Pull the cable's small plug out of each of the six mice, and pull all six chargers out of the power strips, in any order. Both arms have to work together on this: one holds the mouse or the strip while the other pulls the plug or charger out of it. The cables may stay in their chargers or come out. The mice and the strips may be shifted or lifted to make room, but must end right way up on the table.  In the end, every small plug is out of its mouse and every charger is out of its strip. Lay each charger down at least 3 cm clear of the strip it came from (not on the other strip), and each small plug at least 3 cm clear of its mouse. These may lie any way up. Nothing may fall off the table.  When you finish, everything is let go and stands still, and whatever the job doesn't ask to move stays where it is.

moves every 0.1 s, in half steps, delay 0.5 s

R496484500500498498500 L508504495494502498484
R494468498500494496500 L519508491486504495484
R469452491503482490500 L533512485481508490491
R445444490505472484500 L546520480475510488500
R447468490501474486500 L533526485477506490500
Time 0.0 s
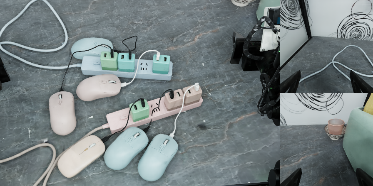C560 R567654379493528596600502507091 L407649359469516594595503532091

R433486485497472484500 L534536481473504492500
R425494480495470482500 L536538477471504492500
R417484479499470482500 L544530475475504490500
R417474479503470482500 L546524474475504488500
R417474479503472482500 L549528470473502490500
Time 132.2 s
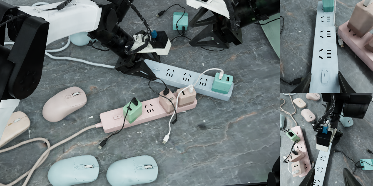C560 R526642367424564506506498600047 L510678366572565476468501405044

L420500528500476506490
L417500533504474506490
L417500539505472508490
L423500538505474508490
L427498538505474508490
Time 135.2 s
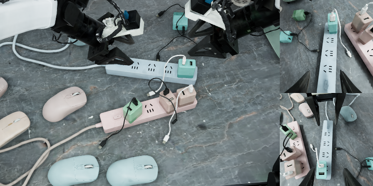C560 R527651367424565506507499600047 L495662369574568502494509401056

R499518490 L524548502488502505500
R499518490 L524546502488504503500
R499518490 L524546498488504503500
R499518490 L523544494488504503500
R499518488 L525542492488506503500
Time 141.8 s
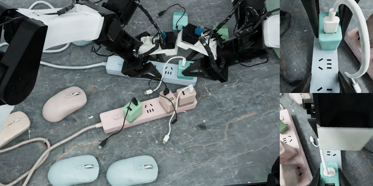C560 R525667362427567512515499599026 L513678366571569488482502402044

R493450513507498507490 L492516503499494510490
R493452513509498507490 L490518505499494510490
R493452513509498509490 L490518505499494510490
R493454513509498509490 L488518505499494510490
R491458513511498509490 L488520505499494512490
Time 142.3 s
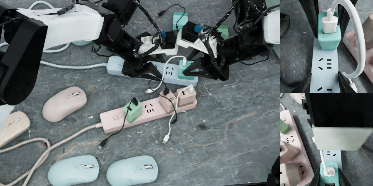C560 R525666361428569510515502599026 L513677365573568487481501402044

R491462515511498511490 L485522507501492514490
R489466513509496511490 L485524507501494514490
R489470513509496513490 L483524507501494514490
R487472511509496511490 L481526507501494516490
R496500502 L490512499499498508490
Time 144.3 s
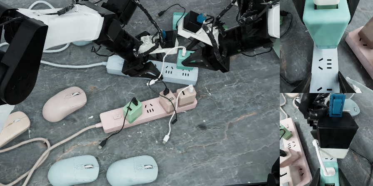C560 R524660364425565512514498599026 L513678366572568489483501401044

L492510499498498506490
L492510497498498506490
L496502498500500504490
R500498500 L500492498500500500490
L500488500
L498484500
R506486500512500495490 L498480500500500500514
R514474499525500492490 L500478500500500500513
R522472502539500489490 L494468500500500500512
R527468510553500488490 L500448502501502492500
R537478519561500487490 L499426508503504486500
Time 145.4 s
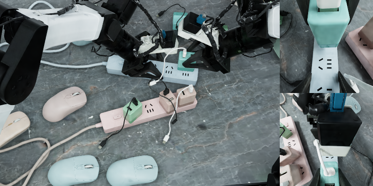C560 R525660363426566512514499599026 L513678366572568489483501401044

R546488524563500485490 L493412507503504486500
R566496529567502487490 L485398511503502486500
R578498532569502488490 L483382513505502484500
R586502533569502490490 L487370517509504483500
R584500533569500490490 L494360520514506479500
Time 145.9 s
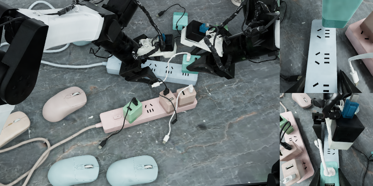C560 R527659360429568520514486598026 L510681366568573488485499401056

R566490531561496493490 L506360521516506475500
R562486527563494493490 L510364521516504473500
R564490525565492493490 L513370519517500469500
R555494520555492494490 L516378519517500469500
R541490519557490489490 L513380515517496465500
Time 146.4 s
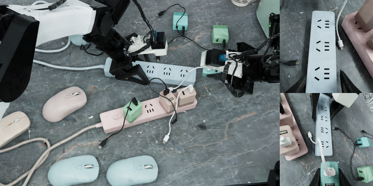C560 R541665359435564542516458589026 L503679365564576485486492401056

R530480523564488483490 L509386509517492463500
R531488519556486472490 L502394498515486459500
R537496519545486464490 L502392500518484453500
R528498522537488467490 L502396498522484450500
R518508520526490476490 L500400498524486446500
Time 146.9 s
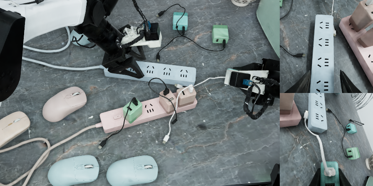C560 R556670360439554559517437576026 L500672365564576486488493401056

R515508517517494485490 L497404492526490446500
R513498515515498489490 L495404488526492446500
R513494513511500491490 L494406479526492450500
R513492513509502493490 L492406473526492452500
R520484500508502495514 L496402472528492452500
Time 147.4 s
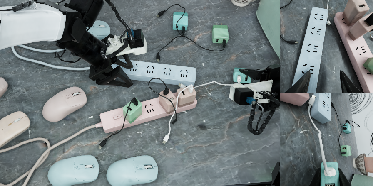C560 R560673360442549565503421562026 L492673358568573493500491400056

R527476486508504495514 L498400474530490454500
R517462465504500496513 L510404473529488458500
R495454443498494500500 L521414466525488464500
R455464440484486503500 L530420480527490468500
R427480440469484506500 L537424493526492472500
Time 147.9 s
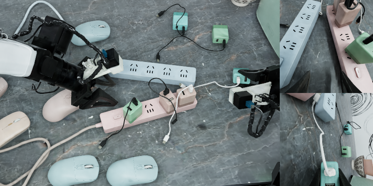C560 R560674361441548565499419559026 L483675346576565503511491401056

R416496445461484509500 L536428505526492474500
R420498451455488506500 L535436509524494476500
R429490462455492504500 L536444507522494478500
R438486473460496501500 L534450507520498480500
R440480471458496501510 L532454505518498481500
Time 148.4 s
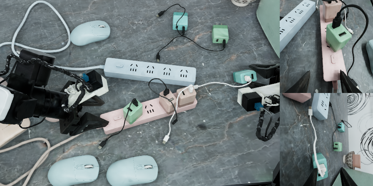C560 R561665356444548567495417555038 L479674334579559514523492403056

R440476467456498498510 L528460504514498481500
R446472468460498499505 L531456509516500479500
R453462462462498497500 L533444517518504477500
R457456456462498497500 L534434521520506478500
R458448452462496495500 L534430521522508476500
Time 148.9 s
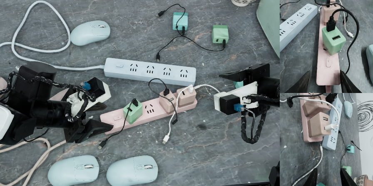C560 R544663347433558547487430570040 L481675331579557522530495405056

R450450452460494495500 L535430519520508476500
R442458451456492492500 L535430517520510476500
R449472458460494493500 L535432515520510478500
R444492471460496493500 L533436513518510479500
R437504483461496491500 L527444512516510481500
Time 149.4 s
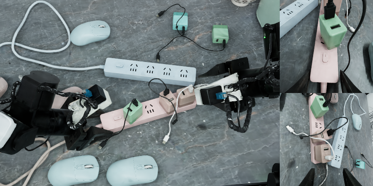C560 R531656341431567528480446582047 L480678330576560524535494406056

R429506490465494491500 L519460510511508487500
R426508500468494493500 L511476507507504493500
R433508505472494496500 L504490504
R439510507474496496500
R446504504478496498500
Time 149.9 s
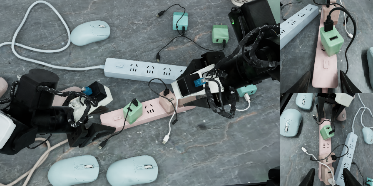C560 R519650334431572505470465589047 L482674331580554526533497406056

R454502498480494500500
R462500495482494503500
R470502494484494503500
R475500492484496503500
R477496490486496503500
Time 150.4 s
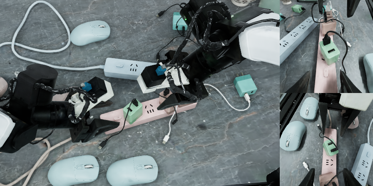C560 R505655334436576486463485592047 L485669332583549526530499405056

R477496492486496505500
R477496492488496505500
R477498492486496503500
R481492490490496503500
R485488491492496503500
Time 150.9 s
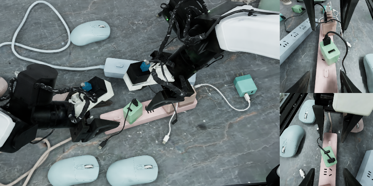C560 R500658335438575478460493591047 L485669332583549526530499405056

R489486491494498504500
R491486493494498504500
R491486493494498504500
R491486493494498504500
R491490493496498504500
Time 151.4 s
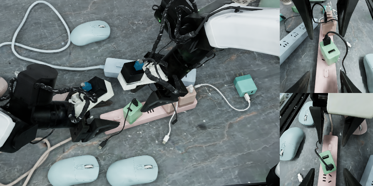C560 R497660335438574474458497591047 L485669332583549526530499405056

R495496494
R498498496
hold
hold
hold
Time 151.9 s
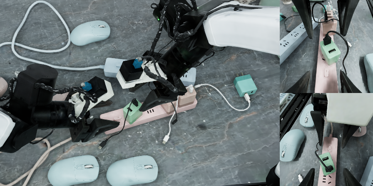C560 R496659335438573472457498590047 L485670332583549526531499405056

hold
R494524496 L502522498
R487548491500498500500 L504544496500500496500
R483564487 L504556496
R481568486 L503554492
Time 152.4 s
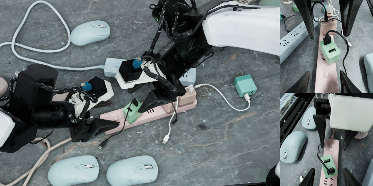C560 R496658334437572471457499590047 L485670332583549526531499405056

R488544495 L504522496506500495500
R492524501 L506500500508500495500
R498526494 L504492498506500495500
R501526492 L500496494
R503526492 L499500492
R503526492 L499504490
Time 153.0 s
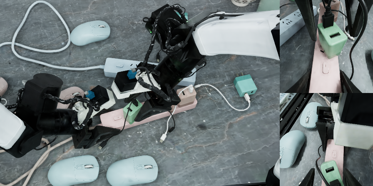C560 R493665332438572469456501590047 L484679332582551525531497405056

R505526492500498496460 L499504490500500500460
R505526490500498496460 L499504492498500500460
R509528491501498492472 L498504496498500500460
R509528493501500492475 L500504496498500500460
R509528493501500492475 L500504496498500500460
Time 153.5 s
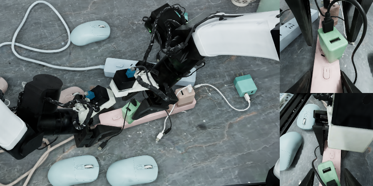C560 R492665333436571470457499590047 L485678333583548527531500405056

R509528493501500492475 L500504496
R509528493499500492490 L489526485489498507490
R509526493499500492490 L478546476483498517490
R509526493499500492490 L478546476483498517490
R504512494496498494490 L478548474481498516490
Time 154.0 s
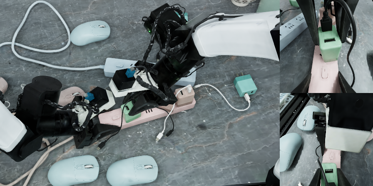C560 R492665333436570470456499590026 L485678332583548528531500405044

R502496496496498496490 L476550474480498518490
R502494496 L476550474480498518490
R500494496 L476550474480498518490
R500492500488500495490 L476550474481498516490
R500494502481500490490 L476548474481498516490
R500494500488500495490 L478548474481498516490
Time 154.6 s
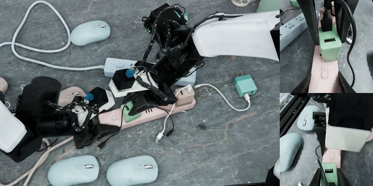C560 R492665333436570469456499590026 L485678332584547528532500405044

R502494494500502500490 L478548474483498517490
R503494492513504507490 L478548474483500517490
R503494490523504508490 L478546474483500517490
R500488494518502503490 L482542476483500515490
R498482500510502499490 L484538479483498513490
